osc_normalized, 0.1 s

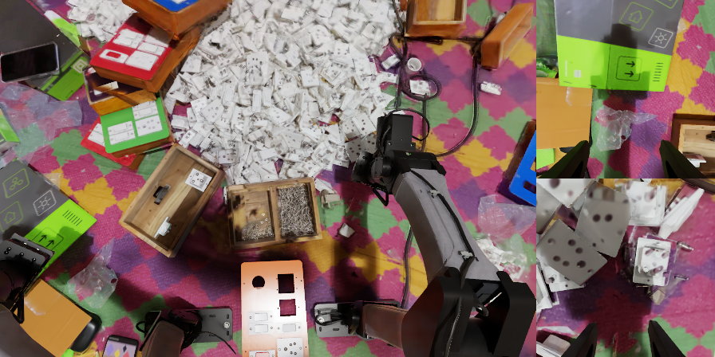R 331 -251 68, 22 -15 -96, -41 -91 4, 47. L 150 448 202, 20 36 -91, 86 -51 0, 65. Camera 149 7 769, 25 -1 -97, -4 -100 0

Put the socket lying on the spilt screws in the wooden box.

[-0.001, -0.023, -0.010, 0.001, -0.003, -0.018, -0.03, 0.000, 0.000, 0.000, 0.000, 0.000, 0.000, -0.40]
